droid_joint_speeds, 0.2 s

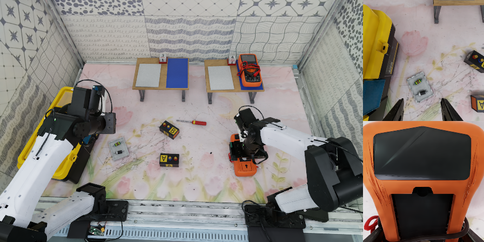R joints 23 83 41 -44 2 17, 215 -224 36, 7 -1 -100, 9 -100 1, 78. L joints -13 55 55 -54 -9 -10, 255 276 212, 58 0 -82, 0 -100 0, 47. Camera -143 -3 863, 53 3 -85, 3 -100 -2

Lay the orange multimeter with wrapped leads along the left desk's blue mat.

[-0.01, -0.05, 0.04, -0.05, -0.05, -0.03, 0.60, -0.02, 0.03, 0.03, 0.04, 0.12, -0.10, 0.44]
